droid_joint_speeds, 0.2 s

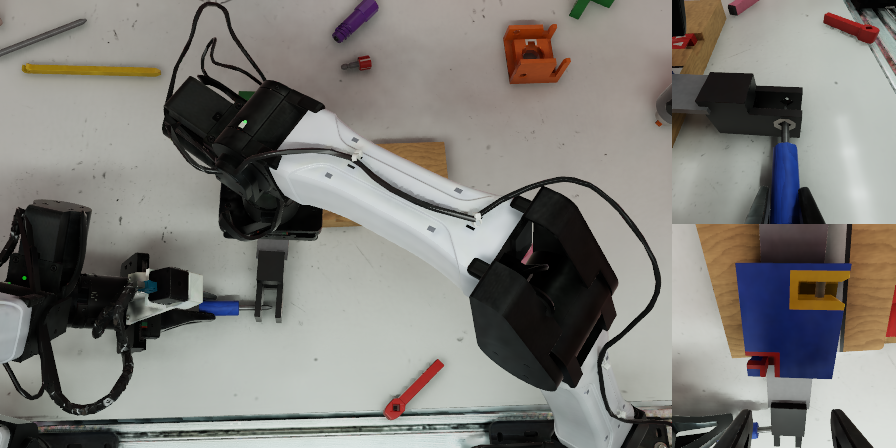R joints 54 123 105 -71 -1 56, 247 32 83, 1 2 -100, -5 -100 -2, 50. L joints -14 85 15 4 57 63, 167 114 28, 2 -88 -48, -100 -1 -2, 16. Camera 0 0 854, 31 -5 -95, -3 -100 4

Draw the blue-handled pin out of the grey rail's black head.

[0.01, 0.02, -0.07, 0.10, 0.02, 0.02, 0.46, 0.00, 0.00, 0.00, 0.00, 0.00, 0.00, 1.00]
